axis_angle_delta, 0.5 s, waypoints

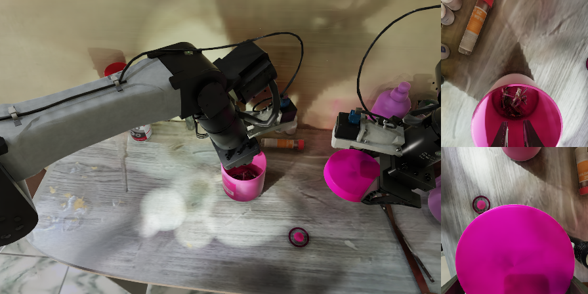R 271 -321 146, 5 36 -93, 98 -20 -3, 88. L 324 -119 106, 13 -30 -94, -91 -41 1, 16. Camera 3 -113 595, 57 7 -82, 7 -100 -4

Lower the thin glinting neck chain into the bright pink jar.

right position: 0.0 0.0 0.0; rotation: 0.13 0.08 0.99 0.1; gripper: 4.7
left position: -2.2 4.1 3.8; rotation: -0.90 -0.43 -0.02 16.3; gripper: 1.7
